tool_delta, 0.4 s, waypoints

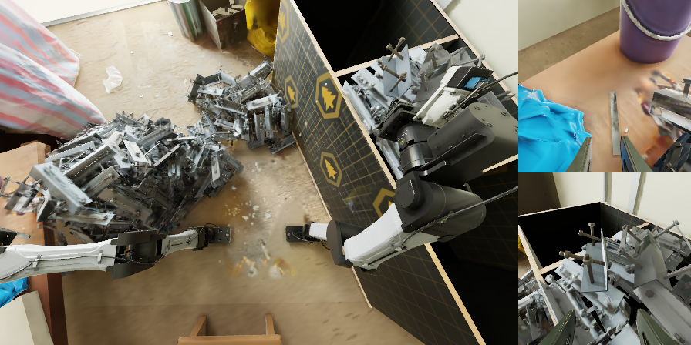R 331 329 239, 32 31 90, 95 -3 -32, 57. L -709 499 -61, -82 55 16, 25 10 96, 27. Camera 887, 1 97 26, 100 -1 0

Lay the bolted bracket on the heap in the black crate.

R512488483509508500501 L499500500500500500501
